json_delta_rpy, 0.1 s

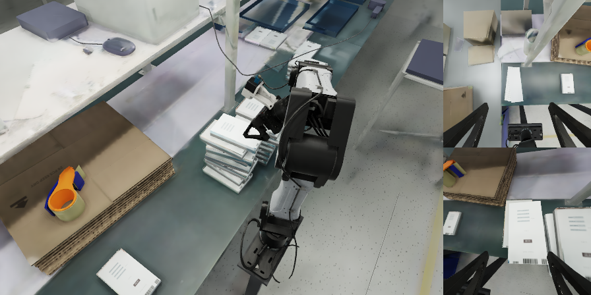R 190 -519 254, 63 15 -76, 8 -99 -13, 93. L 275 357 422, 50 -2 -87, -2 -100 1, 95. Camera -44 -4 834, 35 -53 -77, -82 -57 1

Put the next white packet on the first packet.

{"right": {"position": {"x": 0.3, "y": -4.8, "z": -1.3}, "grip": 1.00}}
